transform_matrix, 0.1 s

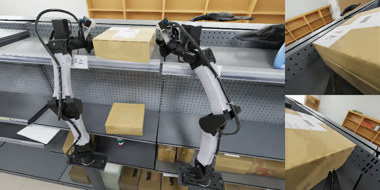R 318 -21 587, 71 70 -1, 65 -65 40, 0. L 325 270 579, 76 -65 -6, -62 -69 -36, 0. Camera -399 -72 791, 80 14 -59, 17 -99 0
right matrix: -0.274 0.646 0.713 0.318 0.293 -0.650 0.702 -0.021 0.916 0.401 -0.012 0.587; gripper: 0.000
left matrix: -0.190 -0.624 0.758 0.325 -0.314 -0.693 -0.649 0.270 0.930 -0.361 -0.065 0.579; gripper: 0.000

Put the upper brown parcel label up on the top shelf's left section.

right matrix: -0.274 0.660 0.700 0.308 0.287 -0.638 0.714 -0.022 0.918 0.397 -0.015 0.589
left matrix: -0.166 -0.626 0.762 0.315 -0.269 -0.715 -0.645 0.269 0.949 -0.312 -0.050 0.588
